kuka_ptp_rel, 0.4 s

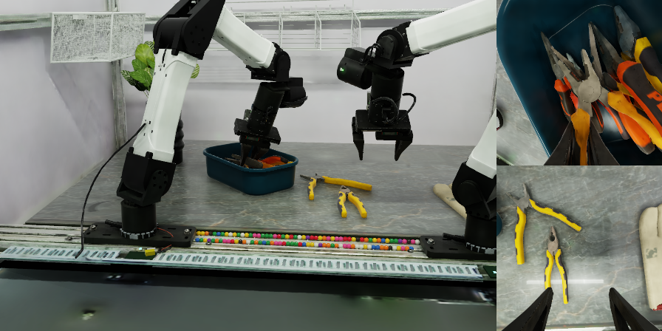R joints 50 72 53 -56 19 48, 203 -151 116, 40 -3 -92, -2 -100 2, 67. L joints -39 110 82 -64 -22 -54, 304 135 63, 18 31 -93, 27 -93 -26, 18. Camera -854 29 394, 96 8 -28, 9 -100 0

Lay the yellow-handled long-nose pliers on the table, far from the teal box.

R: GRIP(67.7)
L: PTP_REL {A1 1.25, A2 -1.48, A3 2.25, A4 -3.37, A5 0.23, A6 1.35}
L: GRIP(0.0)
